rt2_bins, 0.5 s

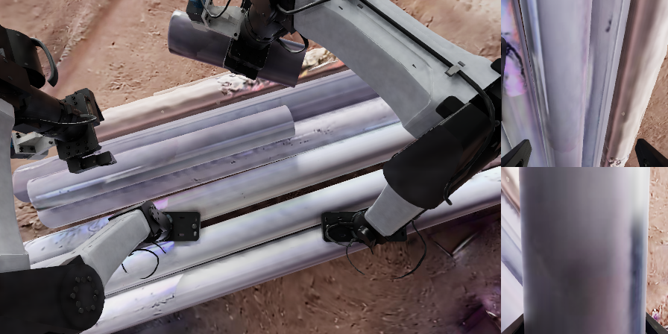R 366 43 255, 27 32 -91, 94 -29 18, 85. L 181 320 238, 2 0 -100, 94 34 2, 94. Camera 44 19 707, 17 1 -99, 0 -100 -1

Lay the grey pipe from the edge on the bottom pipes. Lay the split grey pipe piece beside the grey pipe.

0 120 161 124 126 121 167 78 112 177 133 128 129 130 0
